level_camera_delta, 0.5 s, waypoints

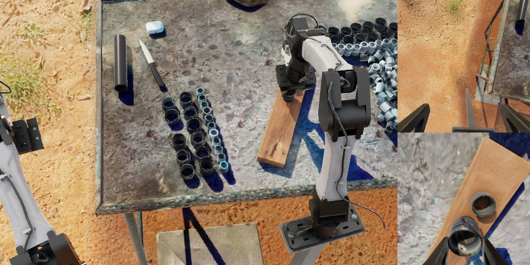R 265 1184 861, -2 99 13, 99 0 13, 42. L -403 959 550, -14 89 44, 95 0 31, 92. Camera 1255, 0 86 52, 100 0 0

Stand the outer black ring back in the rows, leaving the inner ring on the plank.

R300464440507491508493 L500500500
